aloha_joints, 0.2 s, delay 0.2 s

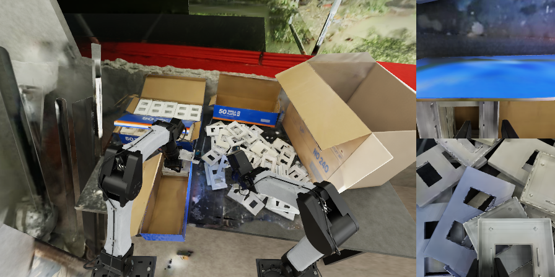R joints 32 94 52 -13 13 21, 358 -108 64, 59 10 -80, 12 -99 -4, 16. L joints -18 121 98 -66 10 74, 380 133 61, -3 -16 -99, -100 4 3, 30. Camera -104 18 841, 65 -1 -76, 2 -100 3
[-0.314, 2.107, 1.703, -1.147, 0.167, 1.291, 0.31, 0.553, 1.648, 0.912, -0.233, 0.225, 0.375, 0.17]

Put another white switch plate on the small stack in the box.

[-0.311, 2.057, 1.812, -1.281, 0.172, 1.251, 0.33, 0.560, 1.578, 1.034, -0.368, 0.136, 0.255, 0.00]
